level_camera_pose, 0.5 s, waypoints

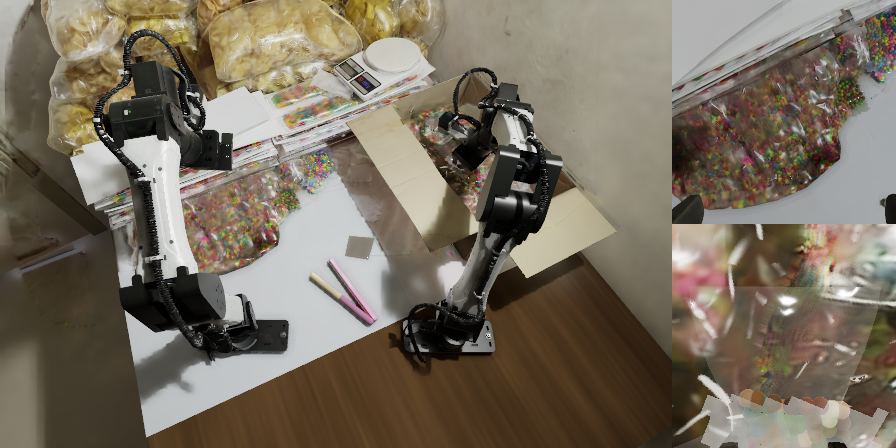R 317 801 634, -15 94 31, 68 -13 72, 40. L -264 590 474, 0 89 46, 100 1 -1, 94. Camera 896, -1 88 48, 100 1 0
R579700408485594531568487572040 L434648368500589546600501499094

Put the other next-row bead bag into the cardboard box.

R577691406480593532564487576055 L434647368
